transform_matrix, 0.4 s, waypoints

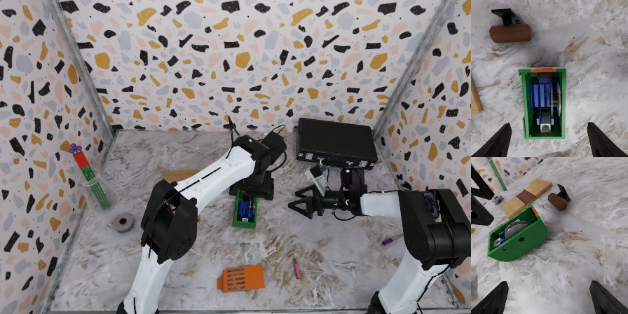R 359 -143 85, 30 86 -41, 79 -47 -40, 84. L 348 11 134, 26 -3 -96, -12 -99 0, 81. Camera -136 88 848, 66 -4 -75, -2 -100 3
right matrix: 0.541 0.785 0.303 0.359 0.202 -0.470 0.859 -0.143 0.817 -0.403 -0.413 0.085; gripper: 0.084
left matrix: 0.956 -0.124 0.264 0.348 -0.119 -0.992 -0.033 0.011 0.266 0.000 -0.964 0.134; gripper: 0.081

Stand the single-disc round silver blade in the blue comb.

right matrix: 0.539 0.786 0.302 0.359 0.201 -0.469 0.860 -0.143 0.818 -0.403 -0.411 0.086
left matrix: 0.957 0.026 0.290 0.379 0.007 -0.998 0.065 0.177 0.292 -0.060 -0.955 0.131; gripper: 0.082
